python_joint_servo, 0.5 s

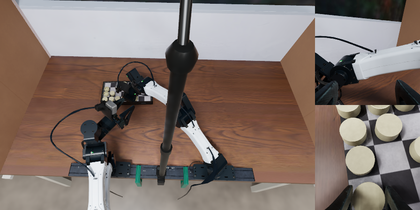R joints 44 151 129 -34 -25 -30, 408 231 61, 9 65 -75, 99 -14 0, 29. L joints 11 14 17 4 49 -13, 203 157 322, 77 -63 9, -64 -77 10, 58. Camera -196 21 996, 51 1 -86, 3 -100 1
right.servo_j([0.767, 2.633, 2.255, -0.593, -0.430, -0.527])
right.gripper.move(0.029)
left.servo_j([0.196, 0.243, 0.304, 0.078, 0.852, -0.229])
left.gripper.move(0.058)

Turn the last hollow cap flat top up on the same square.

right.servo_j([0.766, 2.636, 2.261, -0.591, -0.451, -0.525])
right.gripper.move(0.024)
